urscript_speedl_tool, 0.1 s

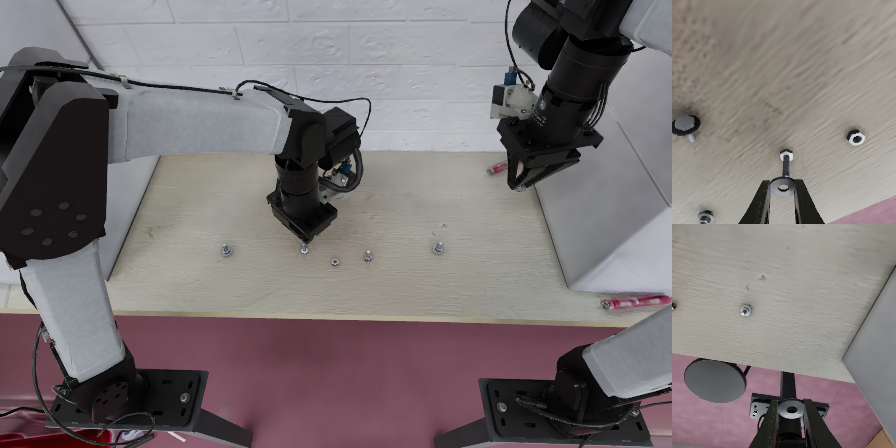R 255 363 337, 1 100 -2, 98 0 20, 19. L -64 507 346, -3 100 2, 71 3 -70, 19. Camera 556, -1 81 59, 100 2 0

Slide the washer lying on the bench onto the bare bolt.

speedl(in_tool([0.000, 0.000, 0.000, 0.00, 0.00, 0.00]), a=5) # right
rq_move(216) # right
speedl(in_tool([-0.007, 0.003, 0.009, 0.00, -0.03, 0.00]), a=5) # left
rq_move(217) # left
